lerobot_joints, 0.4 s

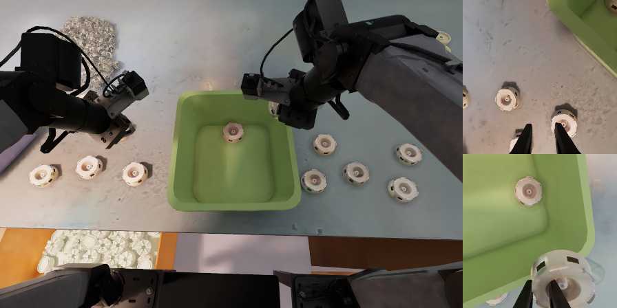R joints 17 95 85 -58 -4 -61, 362 -120 175, 31 18 -93, 94 -22 27, 18. L joints 1 81 64 -48 8 42, 332 236 154, 42 -12 -90, -64 -74 -20, 26. Camera 63 -16 578, 43 2 -90, 3 -100 -1
{"right_j1.pos": 17.5, "right_j2.pos": 95.3, "right_j3.pos": 84.8, "right_j4.pos": -58.2, "right_j5.pos": -3.7, "right_j6.pos": -60.8, "right_grip.pos": 20, "left_j1.pos": 0.8, "left_j2.pos": 80.5, "left_j3.pos": 64.1, "left_j4.pos": -47.9, "left_j5.pos": 8.1, "left_j6.pos": 42.3, "left_grip.pos": 28}

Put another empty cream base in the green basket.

{"right_j1.pos": 24.0, "right_j2.pos": 107.6, "right_j3.pos": 90.3, "right_j4.pos": -59.5, "right_j5.pos": -3.2, "right_j6.pos": -58.2, "right_grip.pos": 5, "left_j1.pos": 24.6, "left_j2.pos": 82.8, "left_j3.pos": 61.2, "left_j4.pos": -48.3, "left_j5.pos": 5.1, "left_j6.pos": 45.0, "left_grip.pos": 27}
